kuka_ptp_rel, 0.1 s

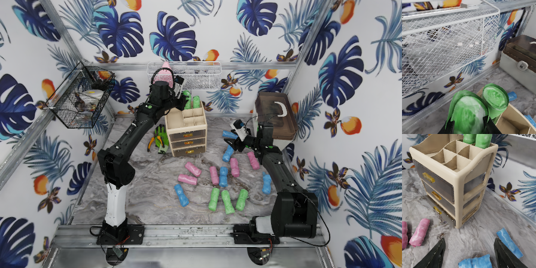R joints -2 80 58 -10 -46 -30, 390 -199 236, 61 70 -37, 77 -63 9, 61. L joints -24 124 130 -26 13 4, 559 13 340, 75 -57 -34, -61 -79 1, 25. Camera -116 -58 886, 62 0 -78, 0 -100 0

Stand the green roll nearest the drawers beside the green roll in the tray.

R: PTP_REL {A1 -0.15, A2 2.46, A3 2.93, A4 -3.88, A5 1.44, A6 -3.42}
R: GRIP(62.3)
L: PTP_REL {A1 0.03, A2 0.07, A3 -0.89, A4 0.41, A5 0.24, A6 0.14}
L: GRIP(0.0)
